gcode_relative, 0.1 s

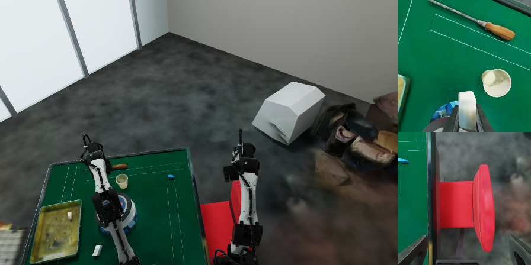R 276 -273 305, 47 0 -88, -1 -100 -1, 94. L 474 376 169, 35 11 -93, 39 -92 4, 19. Camera -439 4 1328, 70 -10 -71, -14 -99 0

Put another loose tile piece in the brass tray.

T2 G91 G1 X-9.7 Y11.0 Z0.4 A-0.4 B0.6 C0.9 S0.0
